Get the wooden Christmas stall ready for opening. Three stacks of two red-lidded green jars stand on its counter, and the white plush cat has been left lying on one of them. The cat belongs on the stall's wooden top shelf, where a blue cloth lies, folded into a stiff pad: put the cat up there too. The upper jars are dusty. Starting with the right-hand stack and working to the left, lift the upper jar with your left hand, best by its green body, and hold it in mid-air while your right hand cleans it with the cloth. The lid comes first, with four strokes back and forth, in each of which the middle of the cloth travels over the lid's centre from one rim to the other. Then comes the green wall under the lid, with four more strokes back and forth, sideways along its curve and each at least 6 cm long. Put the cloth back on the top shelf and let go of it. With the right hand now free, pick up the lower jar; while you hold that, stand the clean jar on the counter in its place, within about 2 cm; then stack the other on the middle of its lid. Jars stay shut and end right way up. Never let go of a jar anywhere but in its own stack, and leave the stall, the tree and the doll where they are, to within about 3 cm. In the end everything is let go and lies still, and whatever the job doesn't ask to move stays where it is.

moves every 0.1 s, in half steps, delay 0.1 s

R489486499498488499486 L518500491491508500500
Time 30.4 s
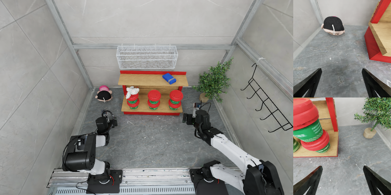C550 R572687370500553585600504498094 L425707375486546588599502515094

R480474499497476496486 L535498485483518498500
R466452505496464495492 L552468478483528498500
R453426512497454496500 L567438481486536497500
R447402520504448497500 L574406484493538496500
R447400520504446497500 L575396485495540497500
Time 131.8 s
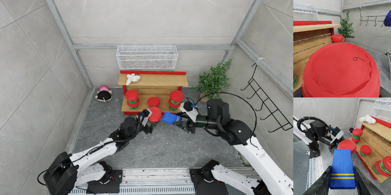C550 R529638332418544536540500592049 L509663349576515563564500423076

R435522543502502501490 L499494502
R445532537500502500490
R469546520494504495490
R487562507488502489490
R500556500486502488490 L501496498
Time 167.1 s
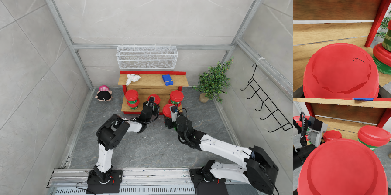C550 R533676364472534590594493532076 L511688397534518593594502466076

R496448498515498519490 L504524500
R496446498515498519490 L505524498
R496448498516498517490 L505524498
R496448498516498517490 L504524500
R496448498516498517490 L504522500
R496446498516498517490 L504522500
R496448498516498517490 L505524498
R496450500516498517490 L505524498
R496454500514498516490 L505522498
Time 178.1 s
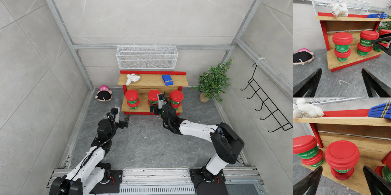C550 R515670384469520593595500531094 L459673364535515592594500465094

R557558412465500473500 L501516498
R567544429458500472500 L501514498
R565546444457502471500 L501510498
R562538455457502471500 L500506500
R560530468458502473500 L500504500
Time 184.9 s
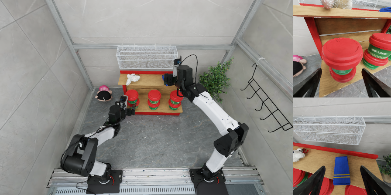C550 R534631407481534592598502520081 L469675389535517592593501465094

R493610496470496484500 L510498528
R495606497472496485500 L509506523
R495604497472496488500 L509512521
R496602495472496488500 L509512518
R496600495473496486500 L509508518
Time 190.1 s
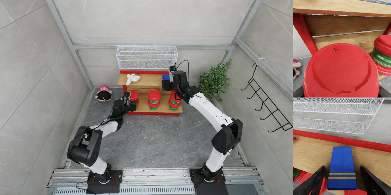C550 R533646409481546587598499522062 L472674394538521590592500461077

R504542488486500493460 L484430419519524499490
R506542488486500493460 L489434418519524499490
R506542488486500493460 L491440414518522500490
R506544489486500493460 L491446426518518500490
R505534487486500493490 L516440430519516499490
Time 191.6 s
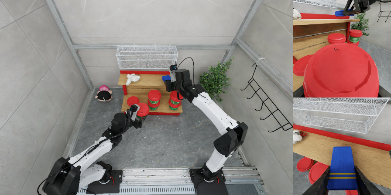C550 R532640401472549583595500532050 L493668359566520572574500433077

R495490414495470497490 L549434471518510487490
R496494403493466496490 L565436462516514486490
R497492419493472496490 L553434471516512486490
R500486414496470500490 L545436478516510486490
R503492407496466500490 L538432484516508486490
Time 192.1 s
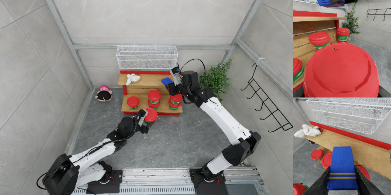C550 R531636390460549578589500545050 L503669351572522566567500426077

R507500400494464499490 L541432483515508485490
R506498393496462500490 L532430485515508485490
R510500390497462501490 L521432495515506485490
R510512386496462500490 L507434504515502485490
R507514413495470497490 L506434505515502483490
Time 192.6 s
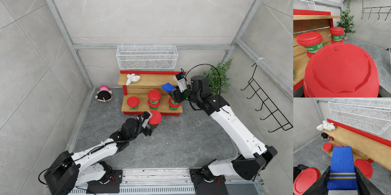C550 R532634373445547569578501562050 L508670348575523562564500423076

R507516413495470497490 L506434505515502483490
R509520410492468498490 L504432505515500483490
R514528392490464497490 L504430505515500483490
R510520408492470498490 L504430505515500483490
R510516404494468499490 L504430505518502482490
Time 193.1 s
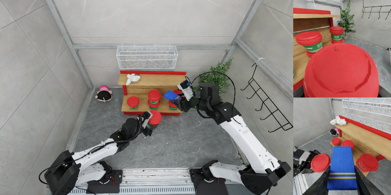C550 R535635357433546558566502575050 L509671348575524562564499423076

R509522401494468499490 L504428505518502482490
R514530390492464498490 L504428505518502482490
R511524406492470498490 L504428505518500482490
R510518408494472499490 L504428505518500482490
R509518414494474499490 L504428505518500482490
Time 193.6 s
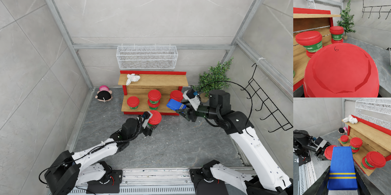C550 R537635344425545549555501584050 L509671348575524562564499423076

R510522417494476499490 L504428505518502482490
R495518432496484500490 L504428505518502482490
R479516449497488501490 L504428505518502482490
R477518466497492501490 L504428505518500482490
R482516479496496500490 L504428505518500482490
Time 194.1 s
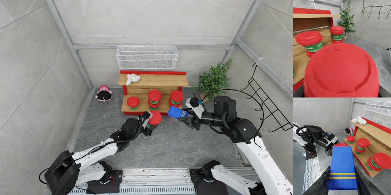C550 R536635334419543541545499589050 L509671348575524562564499423076

R490516486496498500490 L504430505517500484490
R490514481494496499490 L504430505515500483490
R490516481494496499490 L505432503515502483490
R489516478494494499490 L504434502515502483490
R489518478492494498490 L504438502515500483490
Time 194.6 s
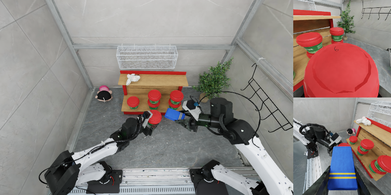C550 R533636332418542538541498591050 L509670348575523562564500423076

R492516480492496498490 L503438504515500485490
R497514485492498498490 L503438504515500485490
R501514489492500498490 L504438502515502485490
R503514490494500499490 L504438502515502485490
R503514490494500499490 L504438502515500485490
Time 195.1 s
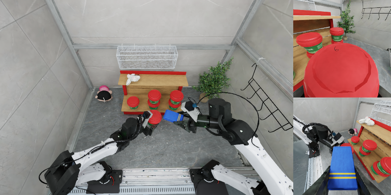C550 R532636330417543536539498592050 L509670348575523562564500423076

R503514490494500499490 L503438504515500485490
R503512490494500499490 L503438504515500485490
R503512490494500499490 L504438502515502485490
R503510490494500499490 L504438502515500485490
R503510490494500499490 L503438504515500485490
R503510490494502499490 L503438504515500485490
R503508490494500499490 L504438502515502485490
R503508490494500499490 L504438502515502485490
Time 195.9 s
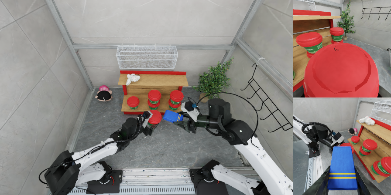C550 R532637330417543536539498592050 L509670348575523562564500423076

R503508490 L504438502515500485490
R503508490 L503438504515500485490
R503508490 L503438504515500485490
R503508490 L504438502515502485490
R503508490 L504438502515502485490
R502508492 L504438502515500485490
R501508494 L503438504515500485490
R500506496 L503438504515500485490
R499506497 L504438502515502485490
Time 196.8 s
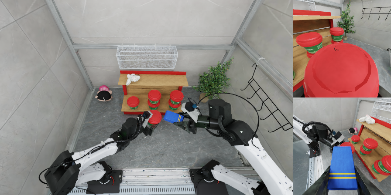C550 R532637330417544536540500592050 L509670348575523562564500423076

R499504497 L504438502515502485490
R499504497 L503438504515500485490
R499504497 L503438504515500485490
R499504497 L503438504515500485490
R489512512498502499490 L503438504515500485490
R479520527497506496490 L503438504515500485490
R461534540498506495490 L504438502515500485490
R447538549503506495490 L504438502515502485490
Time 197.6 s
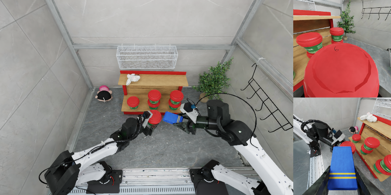C550 R531639330418545535540501592050 L509670348575523562564500423076

R437548551503504495490 L504438502515502485490
R437548546502504496490 L504438502515502485490
R453550534500504496490 L503438504515500485490
R467554524498504495490 L503438504515500485490
R485556517494504490490 L501442503515500485490
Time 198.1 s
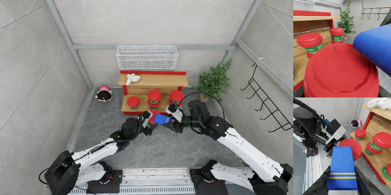C550 R519654336421553531539504592050 L509669348575523562564500423076

R495562509490504486490 L501446503515500485490
R492554523488504485490 L502444501515500485490
R487548534490504486490 L502442501515502483490
R474544554489504487490 L504438500515502483490
R464536569490504488490 L506434501518504482490
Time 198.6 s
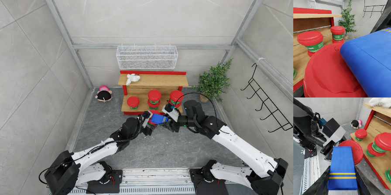C550 R515655339420552530538505592050 L508671349573526563565500424076

R474538554491504486490 L506432501519504481490
R473544556491504486490 L507430499519504481490
R471546559492504485490 L509428500520504479490
R474546559492504485490 L509426500520504479490
R469548563492506485490 L509426500522504480490
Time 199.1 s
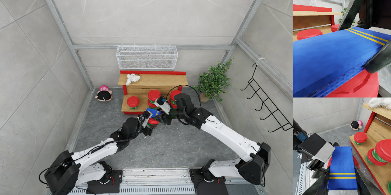C550 R507656349420553528537506593050 L508671349573527563565498424076

R469548563490506484490 L509426500524504481490
R469548559490506484490 L509424500524504481490
R475548548492504485490 L509426500524504481490
R503544506493504483490 L509426500525504482490
R526542475493504483490 L509424500525504482490
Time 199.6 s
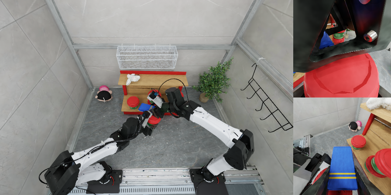C550 R499658359421554528538507592050 L508671349573527563566497425076

R550546452491506482490 L509424500525504482490
R565548432490506481490 L508424502525504482490
R562550433488504480490 L503424508525500482490
R559552429486502479490 L499426511525498482490
R564556425483500480490 L498426512524498481490
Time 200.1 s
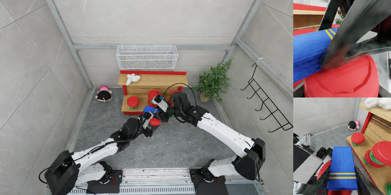C550 R507657351422554532541505591050 L510671346576527559562497422076

R564558425482500479490 L498426512523496483490
R569558419482500479490 L498426512523496483490
R570558417482498479490 L497428514523496483490
R555560434483498480490 L497428514523496483490
R546554447485498481490 L497426514524496481490
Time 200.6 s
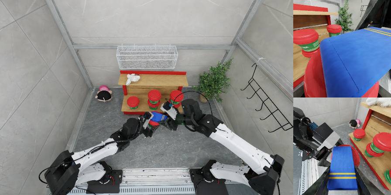C550 R518656338422553533541505591050 L510671346576527559562497421076

R536552460487498482490 L497426514524496481490
R513542493490498486490 L497426514522496480490
R493530521492498489490 L497428514521496482490
R470534550492498489490 L497428514521496482490
R455530565495496488490 L499428511521498482490
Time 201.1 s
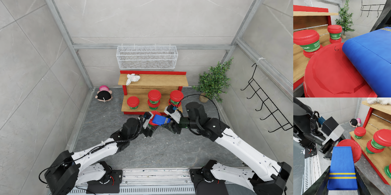C550 R518656338421553531540506591050 L509671347575527561563499423076

R464530556497498489490 L503428506522500480490
R466536557496500487490 L504426505522502480490
R467540559494502486490 L505424503522502480490
R465542563494502486490 L507424504522502480490
R462546568494502486490 L507424504522502480490
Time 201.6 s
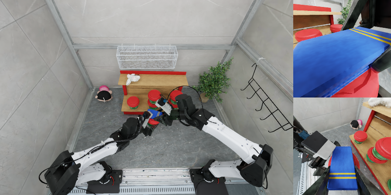C550 R508656348420553529538507592050 L508672348574527562565498424076

R464548569495504484490 L507424504524502481490
R476544555495504484490 L507422504525502479490
R481542544495504484490 L507422504524502481490
R488540532494504486490 L507422504525502482490
R503540506495504484490 L507422504525502482490
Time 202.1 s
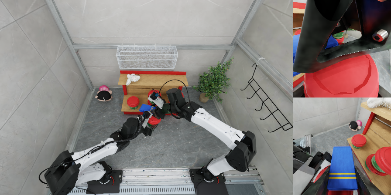C550 R500658358421555528538507592050 L508672348573528562565497424076

R524540481495504484490 L507422504525502482490
R548542455493504483490 L507422504525502482490
R564546434490504481490 L506422505525502482490
R559548434488502480490 L502424510524500481490
R559552429485502481490 L499426511524498481490
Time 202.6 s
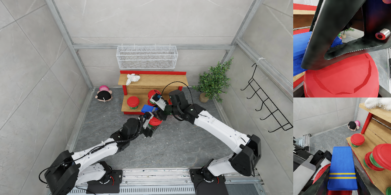C550 R505657353422553532540505591050 L510671347576526559562498422076

R561558426483500480490 L498430512521496482490
R564562425482500479490 L496434512520496483490
R567562420481500476490 L496434512518496482490
R570564417481500476490 L496436512518496482490
R556566432481500476490 L496438512517496484490
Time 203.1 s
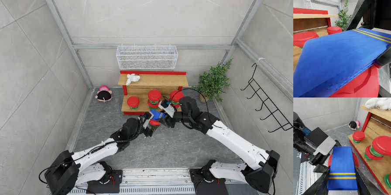C550 R514655343421552533541504591050 L510670347577525559561499421076

R547558445483498480490 L496440512517496484490
R538552457487498482490 L495440509515496483490
R535524464492496489490 L501446503515510485490
R533492467500492496490 L505452496514522487490
R524494476498492495490 L505452496513520489490
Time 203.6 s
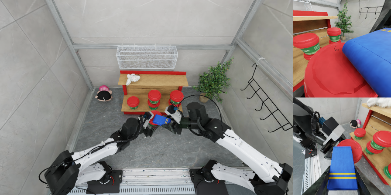C550 R520654334421552532540504592050 L510669347578523558559500420076

R530482468502486501490 L509462487509532491490
R537470459503482506490 L513472480505544494490
R548470460508486511490 L510472480505552494490
R549476467513490514490 L508480480502556496490
R531508484514494512490 L509492473498558499490
